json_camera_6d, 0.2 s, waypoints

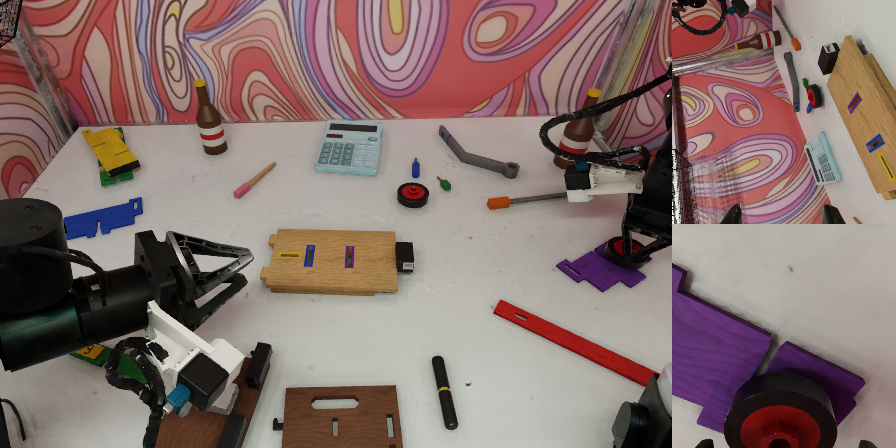R 426 21 628, 2 73 68, 52 -59 62, 63. L -101 46 444, 78 -19 59, -31 70 64, 37. Camera 495, -3 -74 -68
{"right": {"position": [0.426, 0.021, 0.628], "rotation": [-0.857, -0.337, 0.390, 0.515, -0.590, 0.622], "gripper": 0.063}, "left": {"position": [-0.101, 0.046, 0.444], "rotation": [0.538, 0.686, -0.490, -0.312, 0.702, 0.640], "gripper": 0.037}}

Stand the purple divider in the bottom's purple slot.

{"right": {"position": [0.425, 0.034, 0.638], "rotation": [-0.857, -0.337, 0.391, 0.515, -0.587, 0.624], "gripper": 0.063}, "left": {"position": [-0.102, 0.046, 0.445], "rotation": [0.539, 0.685, -0.491, -0.312, 0.703, 0.639], "gripper": 0.038}}
